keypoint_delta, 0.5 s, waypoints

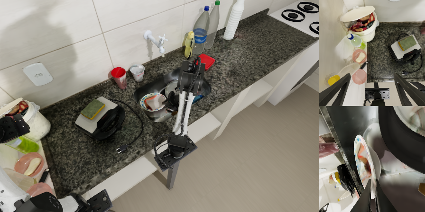R 17 870 629, -78 61 16, 57 79 -25, 8. L -501 516 254, -27 86 42, 84 -1 55, 94. Camera 967, -1 82 57, 100 1 0

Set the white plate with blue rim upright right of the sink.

R507424512495484511483474519 L500500500497499497504500502
